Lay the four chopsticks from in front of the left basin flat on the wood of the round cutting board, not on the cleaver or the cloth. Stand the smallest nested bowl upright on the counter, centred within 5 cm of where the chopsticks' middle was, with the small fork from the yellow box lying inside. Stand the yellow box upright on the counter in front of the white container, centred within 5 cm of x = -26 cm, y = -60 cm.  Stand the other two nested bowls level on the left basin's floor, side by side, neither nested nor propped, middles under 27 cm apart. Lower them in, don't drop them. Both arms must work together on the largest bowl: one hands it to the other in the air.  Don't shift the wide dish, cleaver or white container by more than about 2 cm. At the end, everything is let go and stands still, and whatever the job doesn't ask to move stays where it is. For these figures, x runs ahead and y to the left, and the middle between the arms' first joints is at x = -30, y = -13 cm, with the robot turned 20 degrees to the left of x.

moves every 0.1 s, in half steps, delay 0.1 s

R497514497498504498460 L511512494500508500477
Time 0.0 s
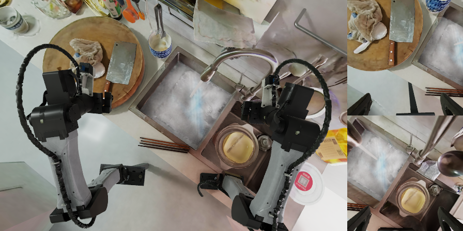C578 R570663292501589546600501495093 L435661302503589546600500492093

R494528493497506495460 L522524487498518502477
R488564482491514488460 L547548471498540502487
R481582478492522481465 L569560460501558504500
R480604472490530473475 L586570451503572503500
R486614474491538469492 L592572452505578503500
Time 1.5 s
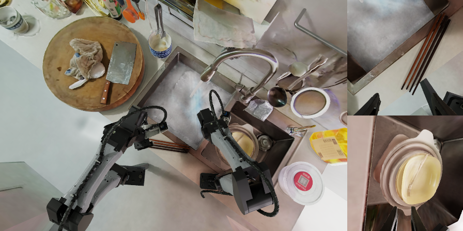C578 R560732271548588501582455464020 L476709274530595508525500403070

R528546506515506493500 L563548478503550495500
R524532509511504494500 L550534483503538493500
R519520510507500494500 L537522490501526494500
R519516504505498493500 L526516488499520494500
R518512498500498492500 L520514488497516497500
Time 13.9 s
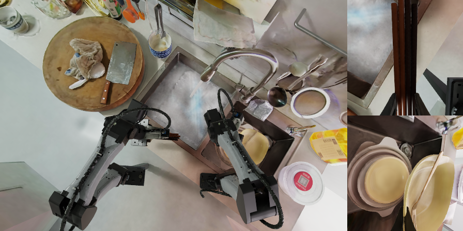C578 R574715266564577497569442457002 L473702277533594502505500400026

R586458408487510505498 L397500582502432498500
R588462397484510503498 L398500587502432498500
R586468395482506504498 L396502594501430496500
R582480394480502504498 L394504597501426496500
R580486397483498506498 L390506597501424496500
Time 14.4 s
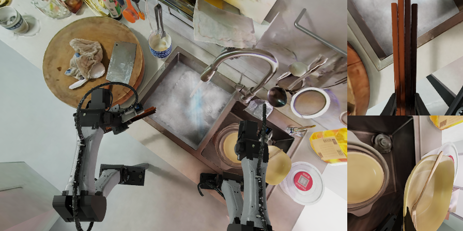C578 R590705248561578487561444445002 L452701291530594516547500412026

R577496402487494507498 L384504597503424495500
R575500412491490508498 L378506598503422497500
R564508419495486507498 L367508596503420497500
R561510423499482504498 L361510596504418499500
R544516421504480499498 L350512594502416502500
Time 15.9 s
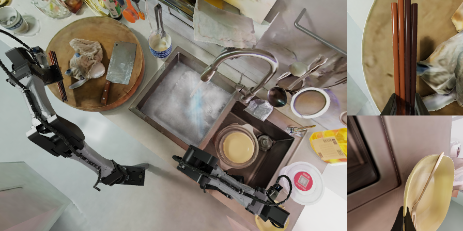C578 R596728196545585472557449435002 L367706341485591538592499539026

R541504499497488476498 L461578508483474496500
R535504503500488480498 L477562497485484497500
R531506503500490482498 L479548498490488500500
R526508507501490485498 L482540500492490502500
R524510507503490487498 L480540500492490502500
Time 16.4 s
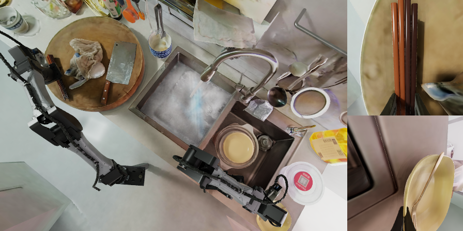C578 R598730195549582470555444437002 L363714342486594531589498546026

R521510510504490489498 L482540500492492502500
R519512510504490489498 L481540498492492502500
R517512511504490491498 L485538497492492502500
R515514513506490490498 L485536497492492502500
R513512514507490492498 L485532497493492504500
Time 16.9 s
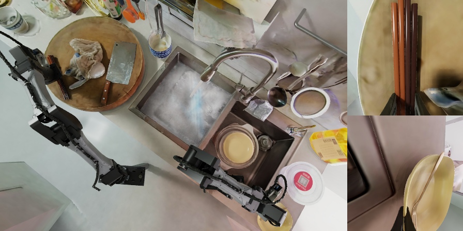C578 R599730195551580469554443438002 L363716343487594530589497546026

R513512514507490492498 L485532497493492504500
R513512514507490492498 L485530497493492504500
R513512514507490492498 L487530497493494504500
R511512514507490492498 L487530497495494503500
R511512514507490494498 L487530497494494501500
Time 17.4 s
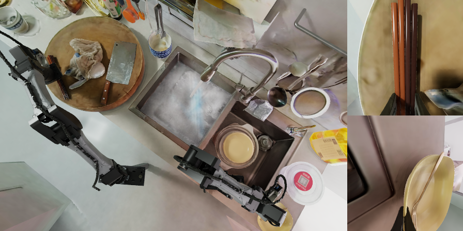C578 R599730195552580469553442438002 L362716343487594530588498547026

R512512516507490494498 L487530497494494501500
R511512514507490494498 L487530497493494504500
R511512514507490494498 L487530497493494504500
R511512514507490494498 L487530497493494504500
R512510516507490494498 L487530499495494503500
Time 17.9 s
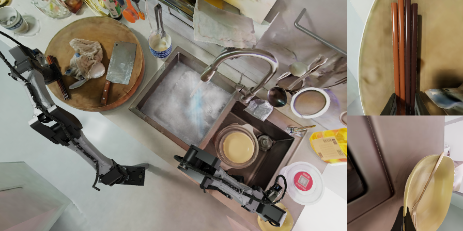C578 R600730194552580469553442438002 L362716343487595530588498547026

R510512516507490494498 L487532499495494503500
R510512516507490494498 L487532499495494503500
R509512514507490494526 L487532499493494504521
R510512516507490494526 L487532499493494504521
R512510516507490494519 L487530499495494503513
R513508514507490492500 L487532497493494504500
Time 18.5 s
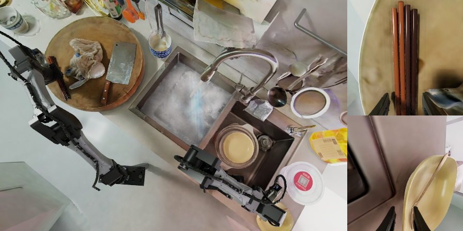C578 R599731195551580470554443438027 L362716343487594530588498547045

R507492521505490493500 L490518492495494503500
R502476528505490493500 L493502487497494505500
R502454526516498497500 L501466475499494506500
R509434521525508501500 L506432464504494509500
R527448500543522511500 L539398461511508512500
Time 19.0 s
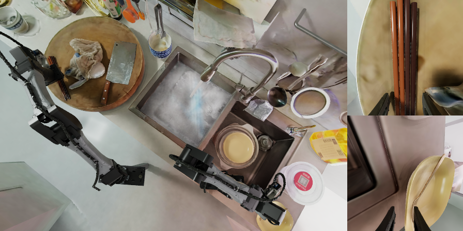C578 R598725196550582471554445436027 L364715340487595529588497547046

R539476490557532518500 L568380465515524513500
R549500479566538523500 L605392473515544511500
R556500476565540519500 L627414483512558510500
R557492481555534509500 L653444489510566506500
R551488489547530502500 L663462489507568505500
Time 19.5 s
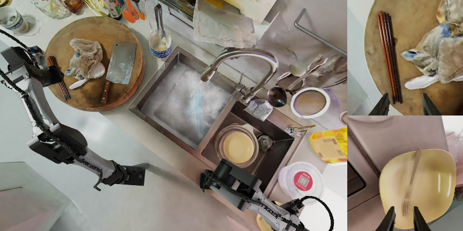C578 R604722191527596489544478413027 L379693333489591540596498529046

R535494503541522499500 L664476483505566503500
R526498509535516499500 L664480481505562503500
R523500511528512496500 L662492481505558503500
R523500511525508495500 L662502481505552503500
R523500509521506493500 L640508484502544502500
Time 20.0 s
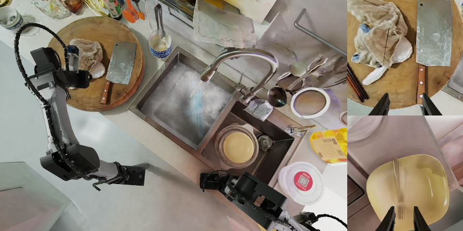C578 R608720188520598501532494406027 L413686330507589545599498487046

R522500508519504492500 L618508489505536503500
R521500510516502488500 L581506497505526503500
R519500510514502489500 L559508498505518503500
R519500510512500489500 L537506502505512503500
R521500510512500487500 L529508502505510503500
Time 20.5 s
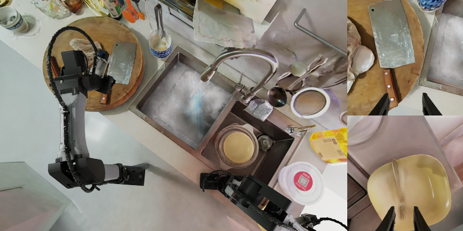C578 R608720188518598504530498405027 L434686327518589542594498466046

R520500508512500487500 L524506505505508503500
R522500508512500487500 L520506506505506503500
R522500508512500487500 L515506505505504503500
R522500508512500487500 L511506506505504503500
R522500508512500487500 L507506505
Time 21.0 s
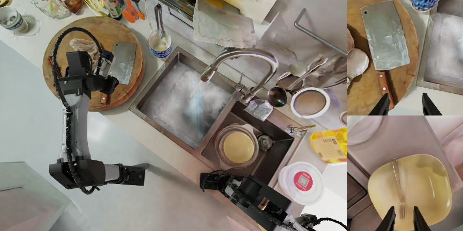C578 R608720188518598504529499404027 L438686327519589542593498462046

R522500508512500487500 L506506507
R522500508510500488500 L505506505
R520500508508498488500 L505506505
R516498507506498490500 L505506505
R515500505506498490500 L503506505
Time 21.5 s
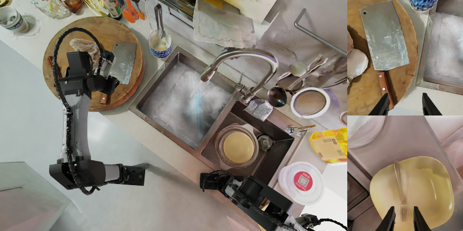C578 R609720189519598507529501404027 L438686327520589542592498462046

R513500505504498491500 L503506505
R513500503505498493500 L503504505
R513500503505498493500 L501502506
R513500503505498493500 L501504506
R513498503503498493500 L501504506
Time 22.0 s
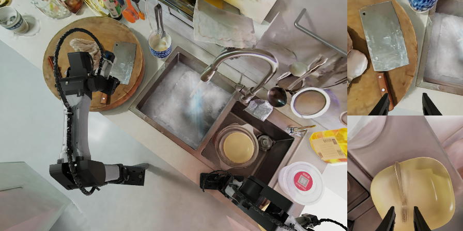C578 R609720189520598508529502404027 L439687327520588542592498461046

R513498503502498491500 L501504504
R513498503502498491500 L501504504
R513498503503498493500 L501504504
R513498503503498493500 L501504504
R513498503502498491500 L501504504
R513498503502498491500 L501504504
R513498503502498491500 L501502504
R513498503503498493500
R513498503502498491500
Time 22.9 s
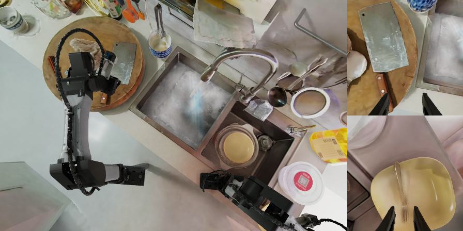C578 R609720189520598508529502404027 L439687327520588543592498461046

R511498502503498493500
R511498502503498493500
R509498502503498493500
R509498502
R509498502
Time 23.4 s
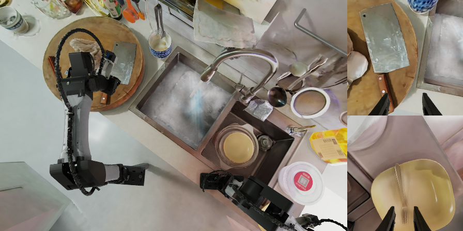C578 R610720189521597509529502404027 L439687327519588543592499461046

R509498502
R509500502
R509500502
R506500501
R504500501
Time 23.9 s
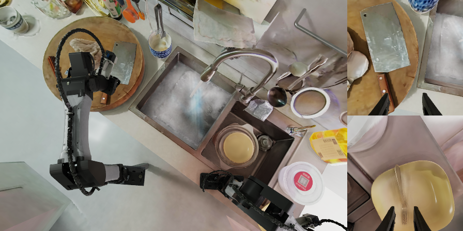C578 R610720189522597509529502404027 L439687327519588543592500461046

R504500501
R504500501
R504500501
R504500501
R504500501
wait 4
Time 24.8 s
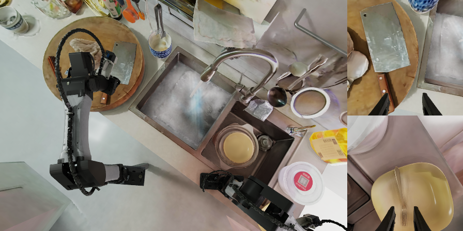C578 R611720189523597509529502404027 L439687327519588543592500461046

hold
hold
R497516503502496498500
R497530505503494495500
R495546507504490491500
R498552509506486489500
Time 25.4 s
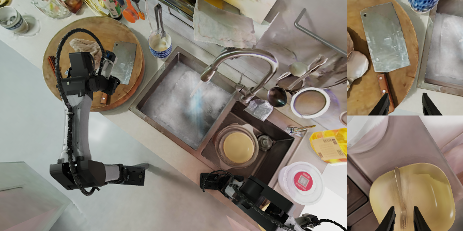C578 R610722189525596511531502405027 L439687327519588543592500461046

R501546506503486487500
R507536503501488487500
R509524502501490487500
R507520503502492491500
R505518503503492493500
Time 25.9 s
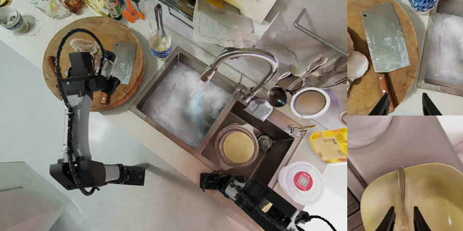C578 R610730190530594515537503407027 L439687327519588543592500461046

R501516506503494495500
R499514506502496498500
R497514507502496498500
R497512507
R497510507
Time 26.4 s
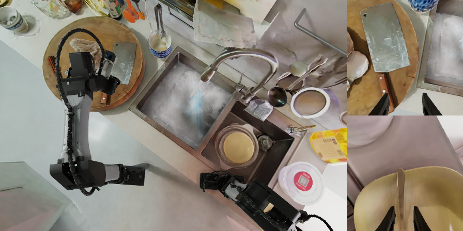C578 R610732190533593515539501408027 L439687327519588543592500461046

R497508507
R495506507
R495506507
R497504505
R497502505
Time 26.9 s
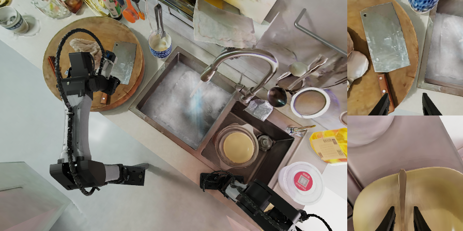C578 R610732190533593516540501408027 L439687327519588543592500461046

R497502503
R497502503
R497502505
R497502503
R497502503
R497502503
R497502503
R497502503
R497504503502500502472
R497502505502500502472
R497502503502500502490
R497502503
R498484502
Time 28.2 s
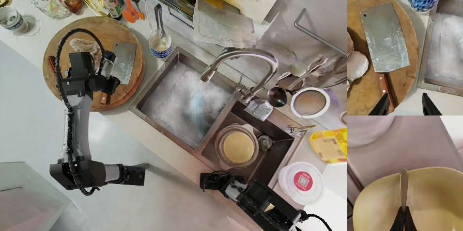C578 R610732190533593516540502408004 L439687327519588543592500461046

R498468502
R499428504
R501390506
R501374512
R493384524
R483420534505502505497
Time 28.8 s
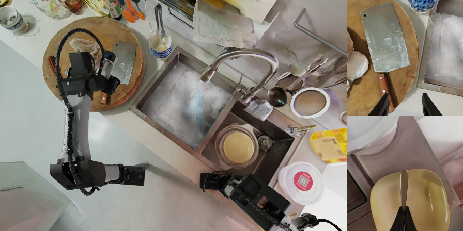C578 R612718189536592514540498408004 L439687327519588543592500461046

R481444537506502509497
R486460528506502507497
R492462518
R496468511
R498470509
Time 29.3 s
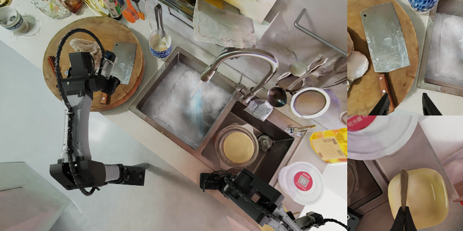C578 R610710193533593518541503409004 L439687327519588543592500461046

R499474506
R503476503
R504478501
R504478501
R504480501
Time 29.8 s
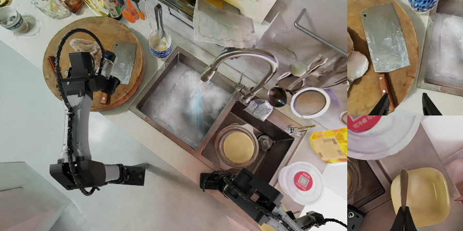C578 R609709194532593518540504409004 L439687327519588543592500461046

R504480501
R504480501
R504480501
R504480501
R504482499
R500490498
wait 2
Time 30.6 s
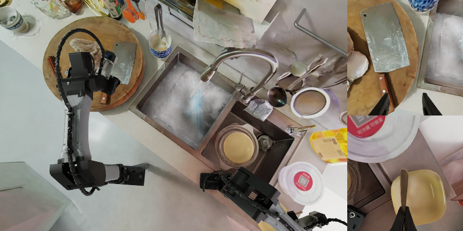C578 R610706194534593517540502408004 L439687327519588543592500461046

hold
hold
R497500513498496502497
R494498530497492503497
R489496574497482505497
R482500608497476507497
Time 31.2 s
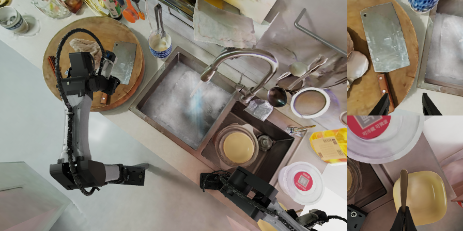C578 R610705197533593517543501410004 L439687327519588543592500461046

R469512640498468511497
R458520648499468515497
R445534643497470515497
R437546634495474515497
R428564620493480514497
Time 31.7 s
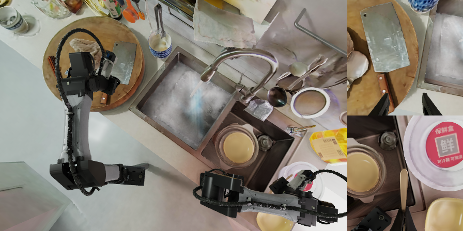C578 R604705227525594523569500428004 L439687327519588543592500461046

R428574610492482512497
R433584598491488508497
R441588595492490502497
R458600581495496497497
R473610573499502494497
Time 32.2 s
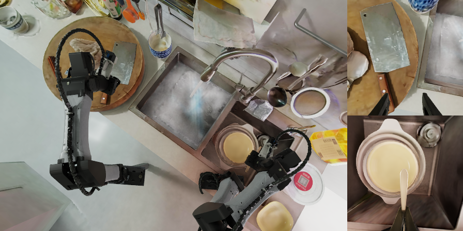C578 R585720251509597522586504449004 L439687327519588543592500461046

R498620556503510493497
R513624548504512491497
R524612544509512486497
R531600547513508483497
R534574546517508482497
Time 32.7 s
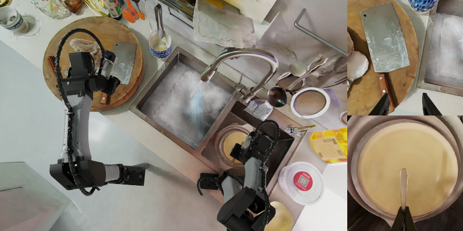C578 R577745256504599514586504450004 L439687327519588543592500461046

R533554540517506482497
R530534536517504484497
R524526527514502487497
R516522517508502490497
R510520508505502493497
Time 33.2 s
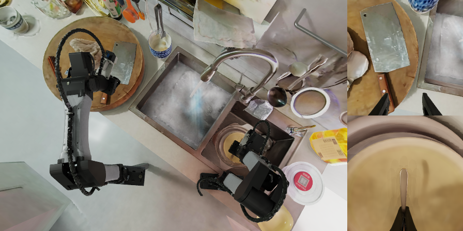C578 R581755261509598520585503448004 L439687327519588543592500461046

R507516503503500493497
R504516499
R503514495
R500512492
R502510491
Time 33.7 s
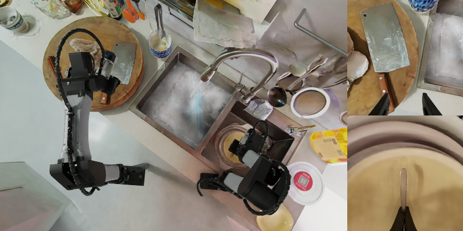C578 R581756263510597522585503448004 L439687327519588543592500461046

R500508490
R500510490
R500510490
R500510490
R499510488
R499510488
R499510488
R499510488
R499510488
R500508490
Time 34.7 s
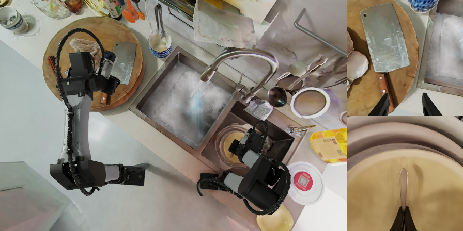C578 R581757263511597522585502448004 L439687327519588543592500461046

R501504496
R501504496
R501504496
R501504496
R499504496
R499504496
R499504494
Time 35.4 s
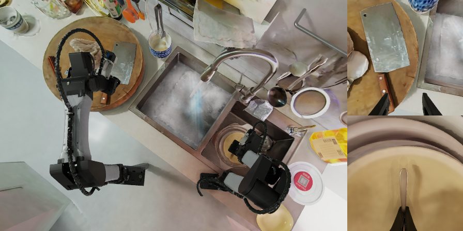C578 R582757263512597522585502448004 L439687327519588543592500461046

R499504494
R499504494
R499504494
R499504494498500500516
R499504494498500500516
R499504494498500500512
R493504495
R493486495
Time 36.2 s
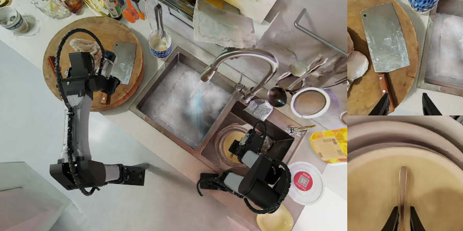C578 R583757263514597522585500447018 L439687327519588543592500461046

R493468495
R480432500498496500500
R471404508497492495500
R440428515490482484500
R413470506478478476500
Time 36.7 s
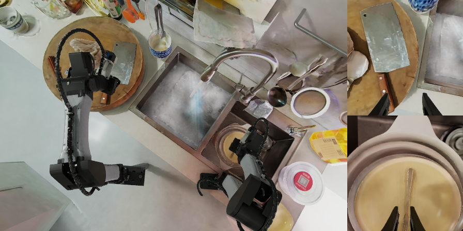C578 R580746266517595527588498452018 L439687327519588543592500461046

R418508489473482477500
R452512486478496476500
R489500494491508479500
R495494505498508482500
R496490511501506485500
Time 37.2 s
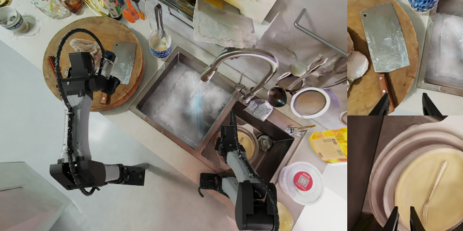C578 R566747266525595518594482470018 L439687327519588543592500461046

R497490513501504487500
R498490511502504489500
R498490511502502491500
R498490511501502494500
R498490511501502494500
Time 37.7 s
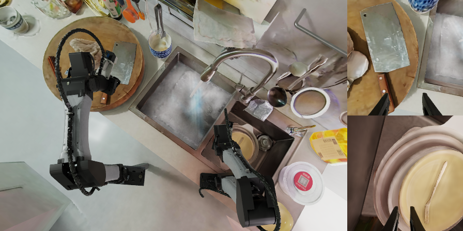C578 R564747267530594518593477470018 L439687327519588543592500461046

R502490508
R503490505
R505492505
R505492503
R503492503
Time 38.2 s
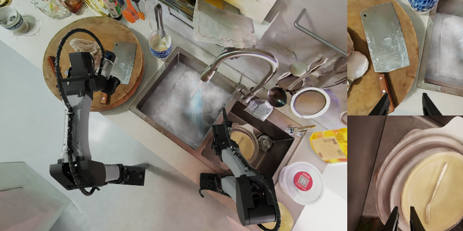C578 R564747268531593519592476470018 L439687327519588543592500461046

R503492503
R503492505
R503492503
R503492505
R503490505
R503490505
R503490505
R503490505
R506498507
R508506507
R507514505
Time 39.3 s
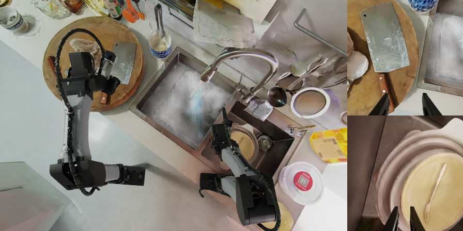C578 R564747268531593518592475470018 L439687327519588543592500461046

R508518507
R507518505
R509518502
R509520496
R511520496
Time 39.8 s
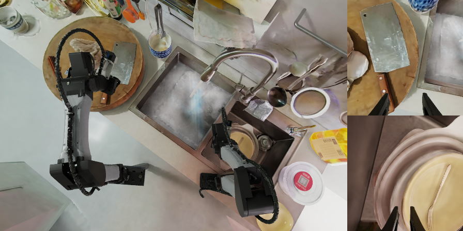C578 R564750269532593518592475469018 L439687327519588543592500461046

R511522496
R509522496
R507520496
R507516496
R508512498
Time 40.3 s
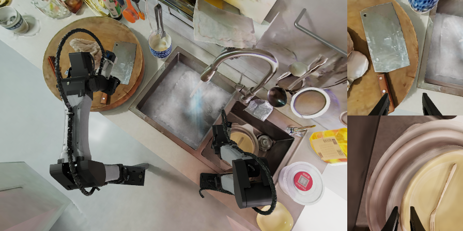C578 R565754268532593518592474469018 L439687327519588543592500461046

R505510497
R505508497
R503506495
R503506493
R503506493
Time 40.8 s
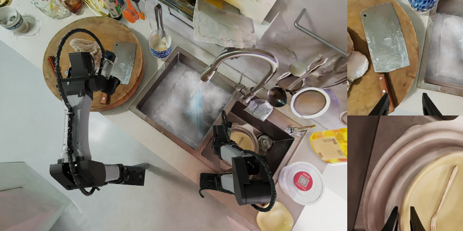C578 R566755268532593519592474469018 L439687327519588543592500461046

R502506491
R503506493
R502506491
R502506491
R502506491
R502506491
R502506491
R501504494
hold
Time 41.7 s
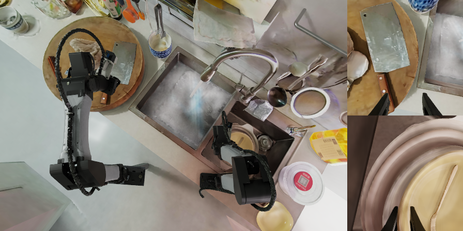C578 R566755267533593519591474469018 L439687327519588543592500461046

hold
hold
R498502498500500502482
R498502498500500502482
R500502498498500502491
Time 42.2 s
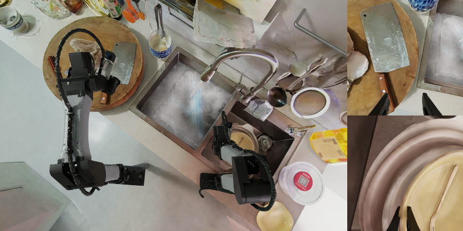C578 R567755268534592519591473470009 L439687327519588543592500461046

R493504497499500506492
R493486497498500502492
R493470497497502497492
R491438498493502487492
R489416498489504480493
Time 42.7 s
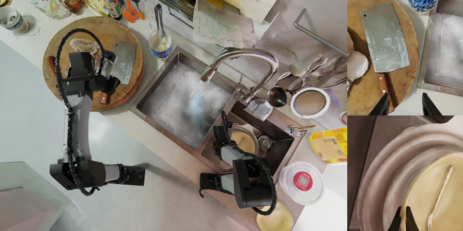C578 R567752268536591519591470471006 L439687327519588543592500461046

R489396494485506470500
R495384485481508459500
R508378480481508449500
R519374475482510445500
R531394471486510454497
